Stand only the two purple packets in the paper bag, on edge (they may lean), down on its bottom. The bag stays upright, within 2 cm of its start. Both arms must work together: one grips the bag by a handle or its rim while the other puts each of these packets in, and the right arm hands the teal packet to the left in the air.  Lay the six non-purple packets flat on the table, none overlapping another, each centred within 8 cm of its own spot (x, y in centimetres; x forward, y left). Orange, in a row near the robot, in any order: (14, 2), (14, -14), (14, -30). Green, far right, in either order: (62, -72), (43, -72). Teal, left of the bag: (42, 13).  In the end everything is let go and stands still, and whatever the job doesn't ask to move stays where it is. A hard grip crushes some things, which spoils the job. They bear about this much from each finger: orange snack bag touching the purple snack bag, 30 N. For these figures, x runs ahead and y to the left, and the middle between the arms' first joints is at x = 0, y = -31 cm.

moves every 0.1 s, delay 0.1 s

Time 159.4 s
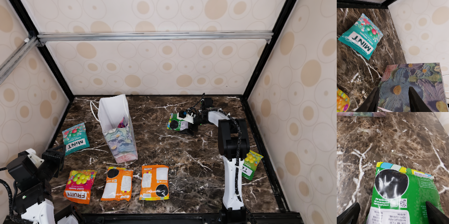C549 R517712407422560519508478597093 L392670345498542591534415540041

R496516497497502499500
R497515496497502499495
R499513495497502499495
R499513494496502499492
R499514493495502498492
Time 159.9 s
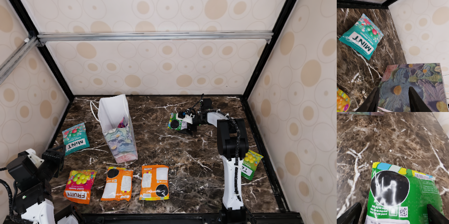C549 R516713409422559521508476597087 L392671345498542591534415540041

R499514492495501498492
R499514492495501498492
R499514492494501498492
R499514491494501498492
R499514492494501498492
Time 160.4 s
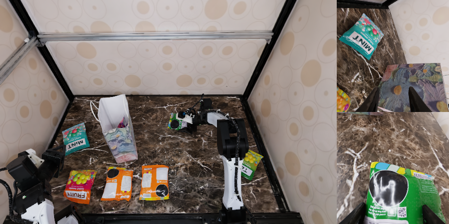C549 R516714409422559522509476597074 L392671345498542591534415540041

R499513492495501498492
R500513492495501498492
R500512492495501498492
R500512492495501498495
R500512492495501498506
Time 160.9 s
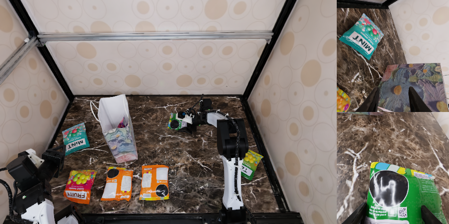C549 R515714409422559522509476597070 L392671345498542591534415540041

R500512492495501498500
R501512492495501498500
R501512492495501498500
R501512492495501498500
R501512491495500498500
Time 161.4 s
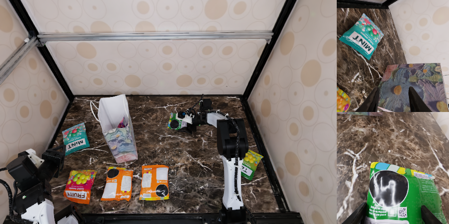C549 R515714409422558522509476597070 L392671345498542591534415540041

R501512491495500497500
R503491491495500497500
R505470490495500497500
R507450490495500497500
R508431491497500498500
R519419503502503498500
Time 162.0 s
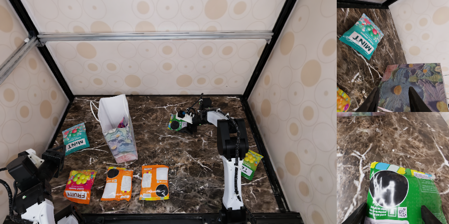C549 R516713406424563517509485598070 L392671345498542591534415540041

R516423510508503500500
R523420517510505500500
R533435520508508499500
R541443526507511498500
R545452527506513498500
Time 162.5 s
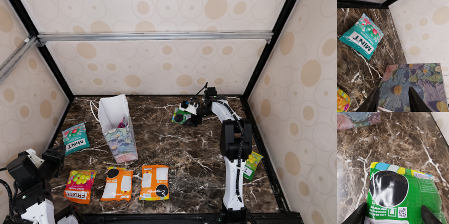C549 R523697409428567519515488598070 L392671345498542591534415540041

R532464519505510499500
R531473519504510499500
R533478521503512498500
R539476527504514497500
R532473523506511498500
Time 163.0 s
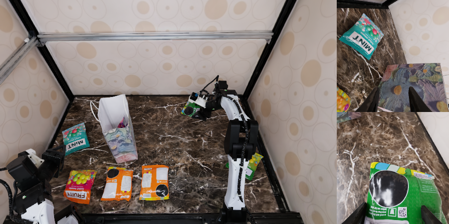C549 R536692416435571528529489595070 L392671345498542591534415540041

R536472524507512498500
R538473524507513498500
R542474528507515497500
R547475530507516497500
R549476530507517496500
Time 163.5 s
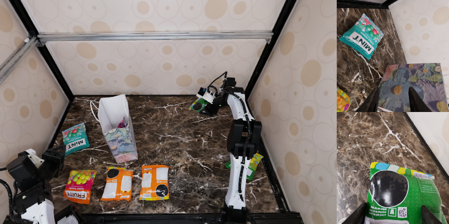C549 R549692423444575537544489589070 L392671345498542591534415540041

R547477529508517496500
R546481527508517496500
R546483528508517496500
R546484531509517496500
R539493530510514496500
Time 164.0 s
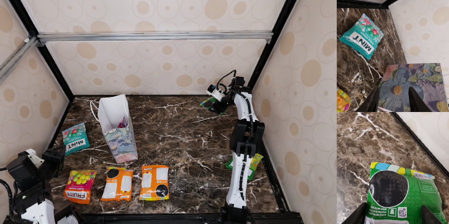C549 R565696430457579544562490578070 L392671345498542591534415540041

R530502526511511497500
R521503523512507497500
R514508523512504498500
R511507525514502498500
R509504526515501498500
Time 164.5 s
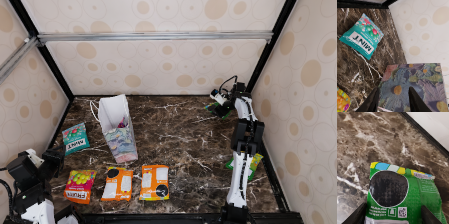C549 R572709433464582546570491571070 L392671345498542591534415540041

R508504523514500498500
R508509518511500498500
R508507513508500499500
R507505508505501499500
R506505504
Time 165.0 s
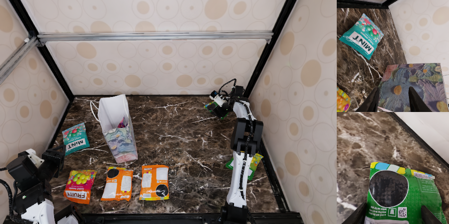C549 R573713438466576555570482569070 L392671345498542591534415540041

R506504502
R507504500
R507504500
R505503500
R504503499499500500523
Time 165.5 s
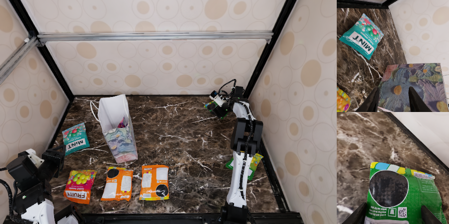C549 R573713439466575556570480569070 L392671345498542591534415540041

R503503499499500500523
R503501500500500500515
R502497500
R501496500
R501496500
